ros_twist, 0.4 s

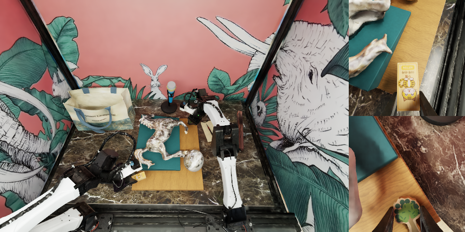R 530 -163 63, 19 35 -92, 85 -52 -2, 34. L 157 117 121, 21 -60 -77, -93 -36 3, 28. Camera -123 -61 900, 64 0 -77, 1 -100 1

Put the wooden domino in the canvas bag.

right_twist: {linear: {x: -0.009, y: 0.024, z: 0.146}, angular: {x: 0.09, y: -0.05, z: 0.07}}
right_gripper: {position: 0.000}
left_twist: {linear: {x: 0.064, y: 0.048, z: 0.118}, angular: {x: -0.25, y: 0.19, z: 0.62}}
left_gripper: {position: 0.000}
